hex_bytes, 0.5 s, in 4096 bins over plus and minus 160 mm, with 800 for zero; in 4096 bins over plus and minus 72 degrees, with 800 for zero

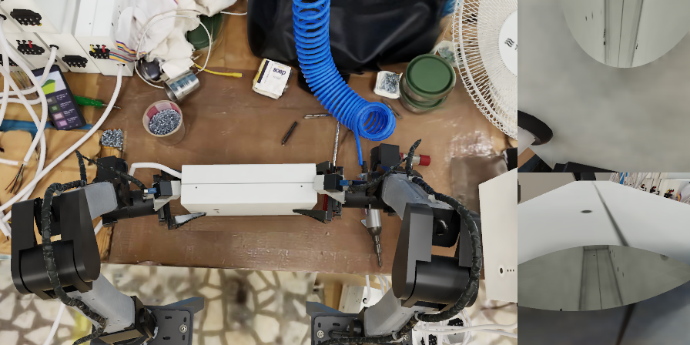R 87 870 177, -97 22 10, 9 -2 100, 80. L -133 898 174, 96 21 18, 18 2 -98, 81. Camera 953, 0 97 24, 100 0 0

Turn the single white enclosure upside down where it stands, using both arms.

7FD8047FA8008008002E67FB81C8007FF8017F730B
